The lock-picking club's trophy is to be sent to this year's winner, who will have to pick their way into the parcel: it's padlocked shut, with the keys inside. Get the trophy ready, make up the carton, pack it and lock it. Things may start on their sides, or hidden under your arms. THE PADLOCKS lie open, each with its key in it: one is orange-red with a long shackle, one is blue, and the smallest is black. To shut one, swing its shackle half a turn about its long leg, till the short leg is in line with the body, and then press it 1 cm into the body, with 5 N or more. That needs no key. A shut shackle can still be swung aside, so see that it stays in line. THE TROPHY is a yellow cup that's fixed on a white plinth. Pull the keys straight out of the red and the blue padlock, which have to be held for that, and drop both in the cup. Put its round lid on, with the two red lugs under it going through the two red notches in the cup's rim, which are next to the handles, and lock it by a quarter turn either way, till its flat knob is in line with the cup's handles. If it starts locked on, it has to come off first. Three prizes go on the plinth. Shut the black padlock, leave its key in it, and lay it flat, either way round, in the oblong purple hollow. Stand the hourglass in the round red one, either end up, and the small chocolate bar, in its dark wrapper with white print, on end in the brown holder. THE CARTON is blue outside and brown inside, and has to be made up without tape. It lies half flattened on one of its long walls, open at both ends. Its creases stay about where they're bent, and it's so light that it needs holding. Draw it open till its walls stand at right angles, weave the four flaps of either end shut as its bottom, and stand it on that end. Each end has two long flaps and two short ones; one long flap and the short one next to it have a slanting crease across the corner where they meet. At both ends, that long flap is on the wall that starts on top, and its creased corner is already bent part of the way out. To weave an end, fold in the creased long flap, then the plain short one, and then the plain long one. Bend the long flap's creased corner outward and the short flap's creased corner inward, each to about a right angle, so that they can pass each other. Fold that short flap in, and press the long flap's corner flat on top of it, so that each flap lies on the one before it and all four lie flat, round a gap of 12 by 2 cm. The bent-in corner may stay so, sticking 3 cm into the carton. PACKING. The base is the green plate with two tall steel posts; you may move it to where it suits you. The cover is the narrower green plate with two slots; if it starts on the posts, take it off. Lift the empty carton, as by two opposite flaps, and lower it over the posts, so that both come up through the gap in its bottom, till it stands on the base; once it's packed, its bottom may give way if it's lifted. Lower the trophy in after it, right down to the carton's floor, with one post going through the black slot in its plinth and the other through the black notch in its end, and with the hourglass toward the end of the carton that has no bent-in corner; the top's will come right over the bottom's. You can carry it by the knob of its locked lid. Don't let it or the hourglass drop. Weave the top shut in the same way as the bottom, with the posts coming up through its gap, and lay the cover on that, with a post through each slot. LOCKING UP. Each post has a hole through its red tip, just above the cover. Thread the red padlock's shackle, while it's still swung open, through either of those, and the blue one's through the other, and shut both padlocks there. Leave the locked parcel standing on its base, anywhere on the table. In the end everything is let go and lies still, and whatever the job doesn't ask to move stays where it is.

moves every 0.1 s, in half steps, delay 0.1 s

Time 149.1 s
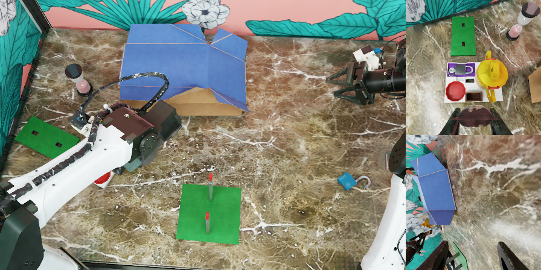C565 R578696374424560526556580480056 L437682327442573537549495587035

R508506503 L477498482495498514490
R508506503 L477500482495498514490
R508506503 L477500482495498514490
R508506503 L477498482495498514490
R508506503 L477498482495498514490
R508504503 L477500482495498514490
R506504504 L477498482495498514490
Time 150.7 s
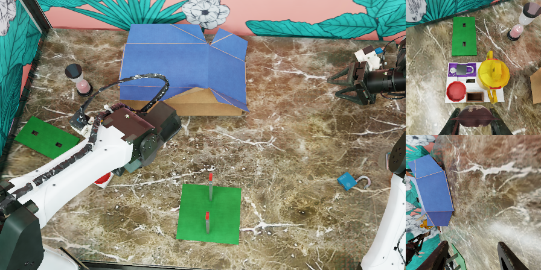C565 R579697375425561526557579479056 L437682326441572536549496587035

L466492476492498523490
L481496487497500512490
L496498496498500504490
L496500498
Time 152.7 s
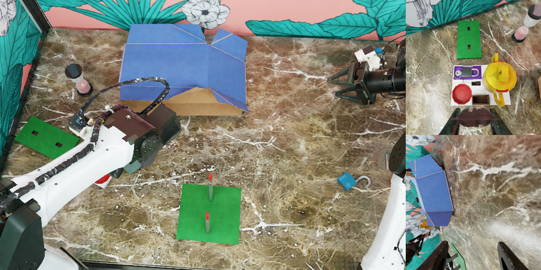C565 R579697375425561526558579479056 L435682325438571534548500588035

L496496498
L493516513504498502490
L492536529506496500490
L488556537506496502490
L485564539504496502490
L486552527504498504490
L489538517502500504490
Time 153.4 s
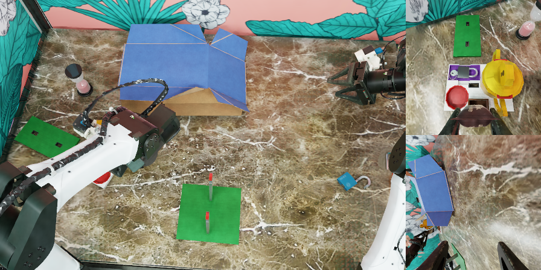C565 R579697375425561526558579479056 L434691328437571532546501589035

L493520511
L491510509
L496502506
L502498506502502502490
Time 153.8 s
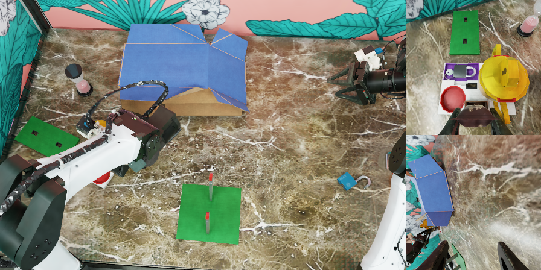C565 R579697375425561526558579479056 L434694329437571532546501589035

L502498504
L500496504
L498496504
L498496506
L498496506
L498496506
L498496506
L498496506
L498496504
L500498504
L500498504
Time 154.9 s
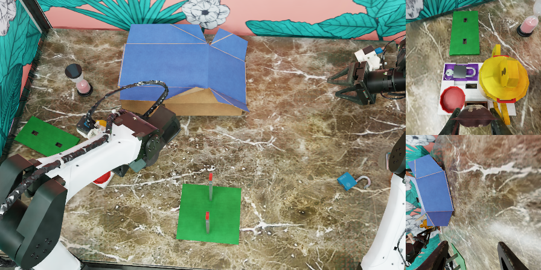C565 R579697375425561526558579479056 L434694329437570533547501589035

L500498504
L500498504
L504500506504500498490
L506502506506498498490
L506512504506498498490
L504522502
L502530500
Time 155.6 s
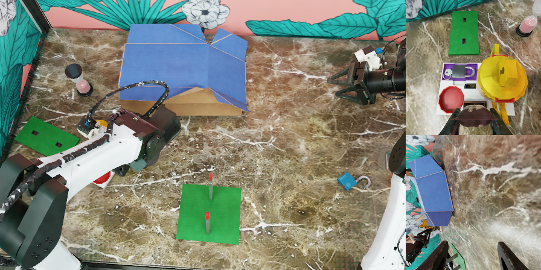C565 R579697375425561526558579479056 L434695330437570533547500588035

L500536498
L500546496
L502556494
L501562490496498494490
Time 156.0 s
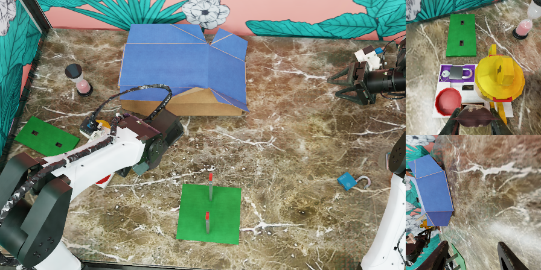C565 R579697375425561526558579479056 L434695330435567537548498588035

L499568486489496493490
L503568482487496491490
L503568480483496487490
L506564478481496485490
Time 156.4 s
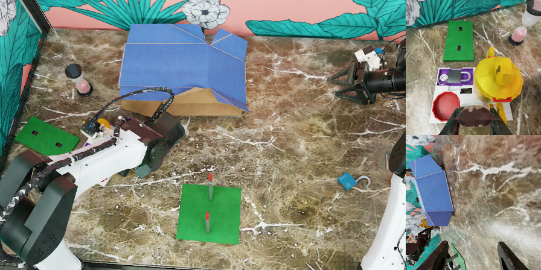C565 R579697375425561526558579479056 L434695332433562541548495587035

L508560477477498486490
L508560477477498484490
L508562477477498484490
L511562479479498483490
L509562479479498483490
L509560479479498483490
L508562477477498484490
L508562477477498484490
L508562477477498484490
L509560479477498484490
L509560479479498483490
L509562479479498483490
L509560479479498483490
L508562477477498484490
L500500500500500500490
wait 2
L502504500
L501498490487498493490
L501494482477494486490
L503496482475494482490
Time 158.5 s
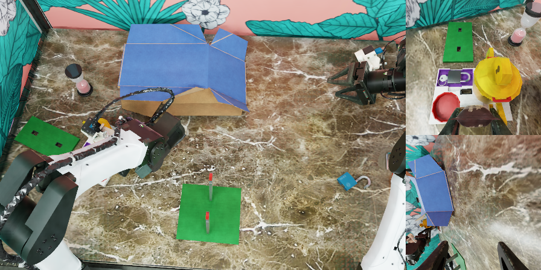C565 R579697375425561526558579479056 L434695332433562540548496587035

L501502482477494482490
L501504486485496487490
L499502490491498491490
L501500492493498492490
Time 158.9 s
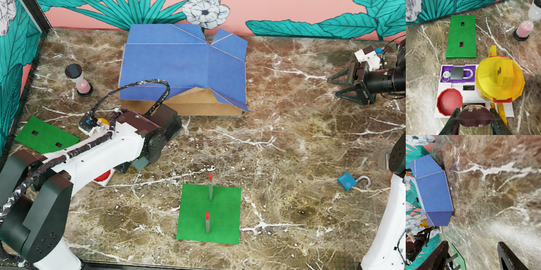C565 R579697375425561526558579479056 L434695331435568534546500589035

L499500492496498494490
L499500492496498494490
L499500492496498494490
L499500492496498494490
L499500492496498494490
L499500492496498494490
L499500492496498494490
L499500492496498494490
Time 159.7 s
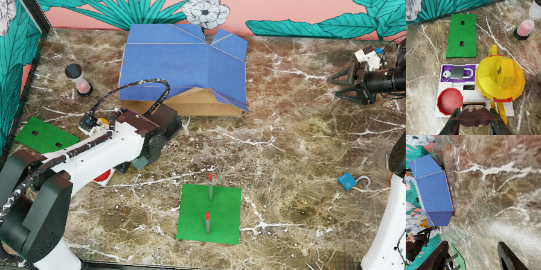C565 R579697375425561526558579479056 L434695331435569533546500589035

L500498494
L502496498
L502494500
L502494500
